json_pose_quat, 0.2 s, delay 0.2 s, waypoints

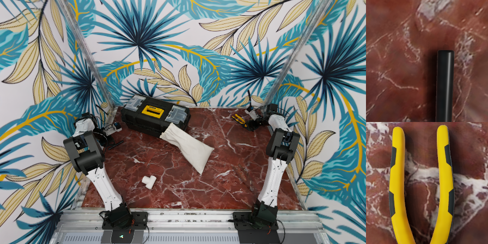R 572 -411 24, 49 38 -78, 59 -81 -2, 74. L 406 470 44, 22 -23 -95, -77 -64 -2, 46. Camera -104 48 868, 63 -1 -78, 0 -100 2
{"right": {"position": [0.572, -0.411, 0.024], "rotation": [0.110, -0.899, -0.290, -0.310], "gripper": 0.074}, "left": {"position": [0.406, 0.470, 0.044], "rotation": [0.059, 0.893, -0.420, 0.152], "gripper": 0.046}}

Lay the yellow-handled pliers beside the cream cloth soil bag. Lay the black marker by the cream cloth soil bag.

{"right": {"position": [0.580, -0.397, 0.006], "rotation": [0.113, -0.893, -0.300, -0.317]}, "left": {"position": [0.404, 0.458, 0.014], "rotation": [0.070, 0.887, -0.430, 0.154]}}
